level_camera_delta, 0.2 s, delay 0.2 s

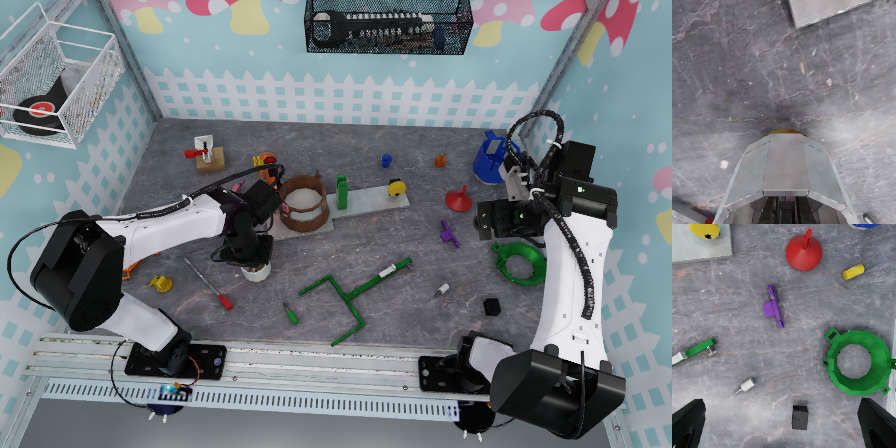R 325 616 420, -5 87 49, 100 0 9, 93. L -178 787 418, 2 99 10, 99 -1 -12, 10. Camera 845, 1 83 56, 100 -1 0

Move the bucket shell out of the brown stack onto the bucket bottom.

R500500500500500500500 L501517502500499500494
